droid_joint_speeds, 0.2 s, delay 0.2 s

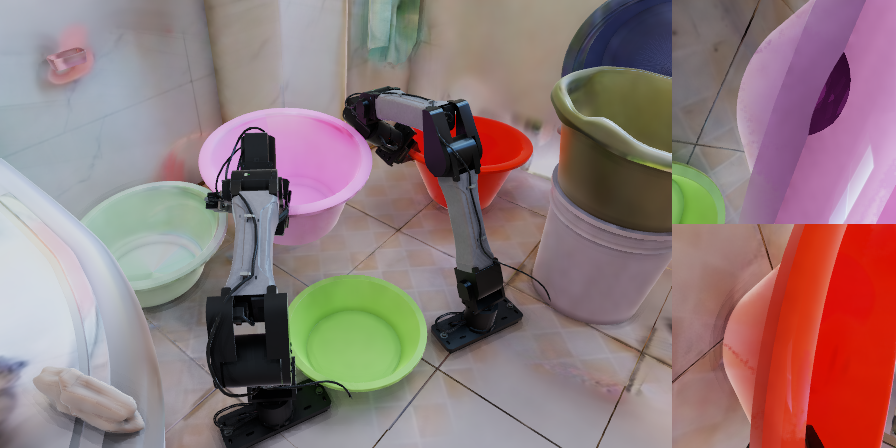R joints 4 119 106 -72 52 1, 423 -332 175, 9 -78 -62, -3 -62 78, 19. L joints -23 57 64 -52 7 -82, 255 107 256, 59 -36 -72, 60 -40 69, 23. Camera -491 362 875, 68 -35 -64, -45 -89 0

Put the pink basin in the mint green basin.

[-0.01, -0.02, 0.02, 0.00, -0.01, -0.03, 1.00, 0.02, -0.01, -0.03, 0.02, 0.03, 0.01, 1.00]
